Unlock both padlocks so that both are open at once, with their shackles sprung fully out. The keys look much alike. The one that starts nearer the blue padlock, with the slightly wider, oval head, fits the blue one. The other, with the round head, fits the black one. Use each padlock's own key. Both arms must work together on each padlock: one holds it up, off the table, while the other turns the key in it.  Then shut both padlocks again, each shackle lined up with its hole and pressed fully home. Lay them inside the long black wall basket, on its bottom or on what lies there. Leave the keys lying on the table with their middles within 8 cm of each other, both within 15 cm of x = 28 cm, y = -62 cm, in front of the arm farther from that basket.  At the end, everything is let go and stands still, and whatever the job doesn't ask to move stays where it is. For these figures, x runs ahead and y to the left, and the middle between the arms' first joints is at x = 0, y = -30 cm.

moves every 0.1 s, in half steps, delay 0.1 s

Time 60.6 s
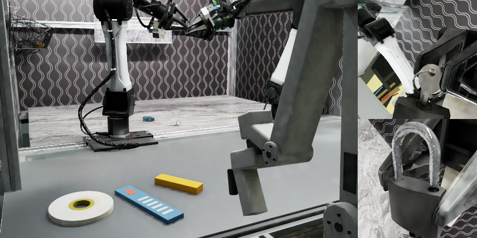C512 R506483573411529465457421544015 L508478564589542520515433573034

R513508490498492490490 L510506492494502502490
R510508492495494493490 L508506493
R507506495493496494490 L505504496
R507506495493496494490 L503504497
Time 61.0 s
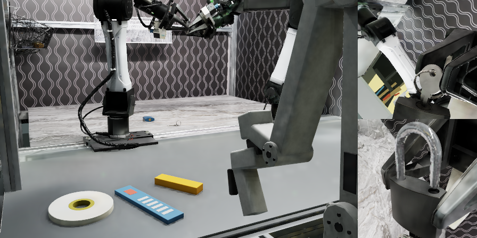C512 R507483573413533463453422541015 L509478563589542519516434573034

R507506495493496494490 L503504497
R507504495493496494490 L503504497
R507504495493496494490 L503502497
R507504495493496494490 L503504497
R507504495493496494490 L503502497
R505504496491496495490 L503502497
R505504496491496495490 L503502497
R505504496491496495490
R505504496491496495490 L503502497
R505504496491498495490
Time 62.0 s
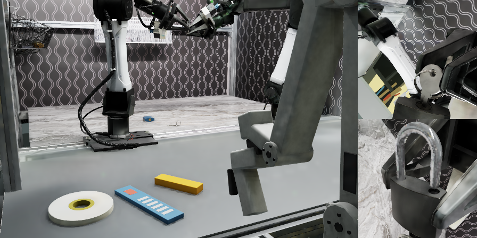C512 R507484573413533463452422540015 L509478563589543518517434573034

R505502496493498494490
R503500497494498496490
R504500499495498498490
hold
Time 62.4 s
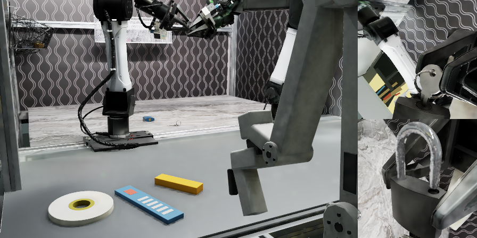C512 R507484572414534462451423541015 L509479563588543518517435574034

hold
R503500501493506509490
R501502502492514523490
R501502502489522532490 L500498500
R498494507491526538490 L498492501
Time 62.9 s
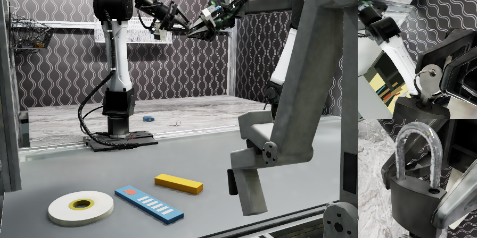C512 R508486572411528463456422544015 L510480562588544516518437575034

R494490513493530542490 L496484501507500495490
R491488516493532542490 L494484502507500495490
R492490518491534542490 L494484500507500495490
R493490520491534542490 L494482502507500495490
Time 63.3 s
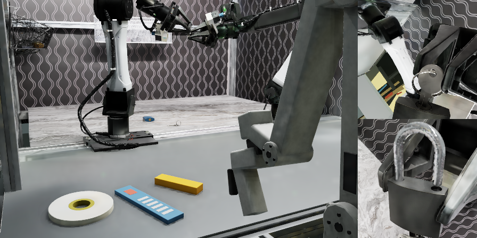C512 R508486571404510473477417552015 L510481562588545515519438576034

R491494527493532537490 L496480500509500494490
R492496533493530531490 L499476498508502493490
R493500537493526526490 L500474496510502492490
R494504541492528524490 L502472493510504492490
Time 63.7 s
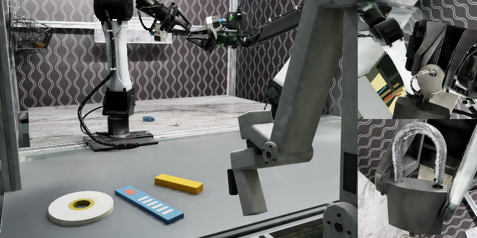C512 R508487572402493482495417555015 L509481562587546516518438576034

R493510548494526522490 L503472490509504490490
R494516556492526518490 L504472488507506491490
R494520560492526514490 L505470485506506489490
R497524559491524510490 L507470484506508489490
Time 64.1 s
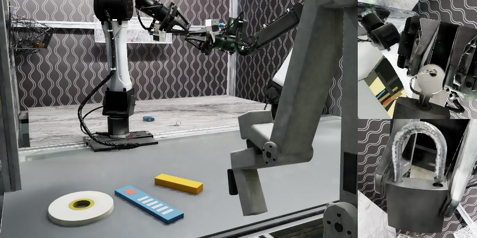C512 R506487573403483484505417555015 L509481564586547519517437576034

R498526561490526506490 L508470482506510487490
R498526556487524501490 L508470477504510488490
R499530558487526499490 L509470473502510489490
R500532560487526499490 L510470470502510489490
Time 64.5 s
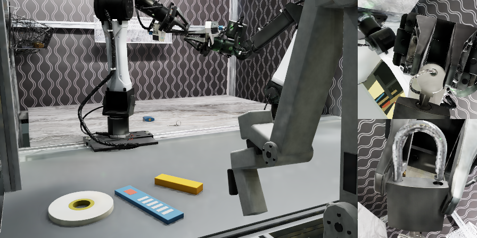C512 R506487575404478484510417554015 L508481565586547521517436575034

R498536565485526500490 L510470470501510487490
R498540567484526498490 L510472470501512487490
R500540565483528496490 L511472468499512487490
R500540560483528494490 L511472463497512486490
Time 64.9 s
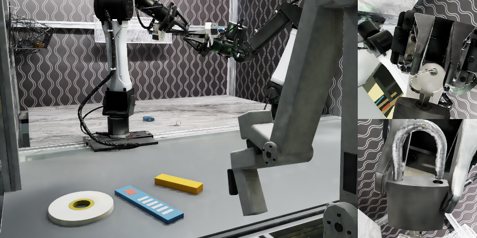C512 R505487576405474483513416553015 L508481566586547522517435574034

R499538558482528492490 L511470461497512486490
R499538558482528492490 L511470461497512486490
R499538558482528492490 L511470461499512486490
R499538558482528492490 L511470461499512486490
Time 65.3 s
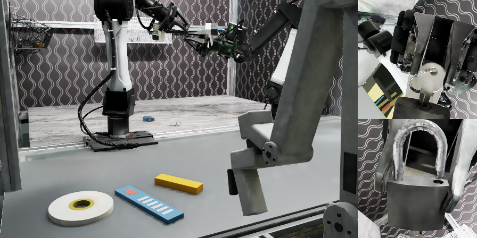C512 R505487576405474483514416553016 L508481567586547522517435574034

R499538558482528492490 L511470461499512486490
R499538558482528492490 L511470461499512486490
R499538558482528492490 L511470461499514486490
R499538558482528492490 L511470461499512487490
R502532549482528492490 L510470464499512487490
R502524538481528495490 L508472465499512487490
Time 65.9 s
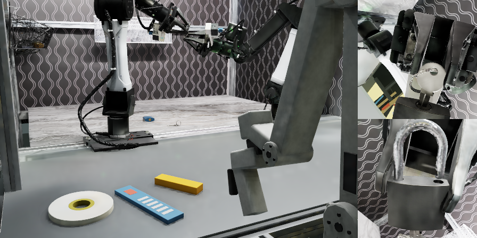C512 R505487576405473483514416553016 L508481567586547522517435574034

R505518528481528497490 L508472467497512488490
R504514520481528497490 L507474467498510490490
R504508516484526498490 L505478474501508491490
R505504513487526499490 L503480480502506493490
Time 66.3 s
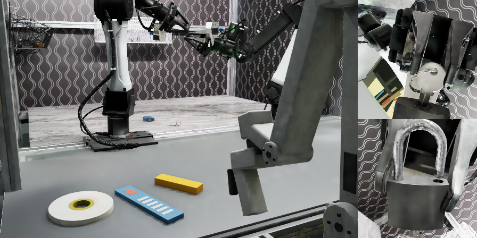C512 R506486574405473487516418555016 L509480564587545519517436575034

R506502509489526500490 L503484486502506495490
R506500504490524502490 L502492493
R503508518490522502490 L501494497
R499514530493522503490 L503492501
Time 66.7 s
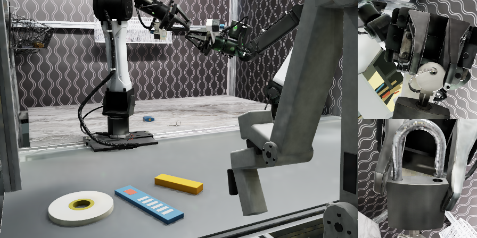C512 R507485571404472491518420557016 L509479562589543517517436575034

R497518537493520503490 L501492502
R498524544491522504490 L503492501506502498490
R497528553491522504490 L504490499506502498490
R495534560490522502490 L504488499506504498490
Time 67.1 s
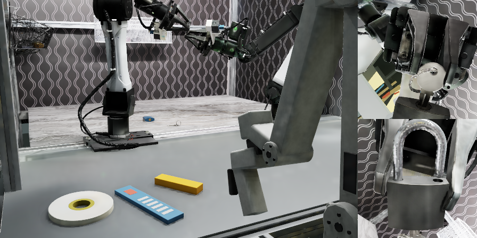C512 R507485571405470492521420556016 L509479562588544517517437576034

R497532557489522498490 L505486496507504495490
R498534561488522496490 L506484493506506493490
R498538565485524495490 L509484490503508492490
R497542570484524493490 L508484488503508492490
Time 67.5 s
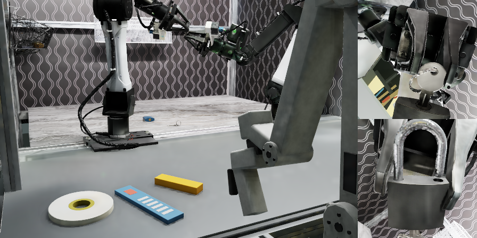C512 R506485573406466491523420555016 L508479563587545519516436575034

R498542567484524491490 L508484486502508493490
R497544570482524492490 L509482484501508491490
R496546572481526490490 L508480482501508491490
R496548577481526490490 L508480482501510491490
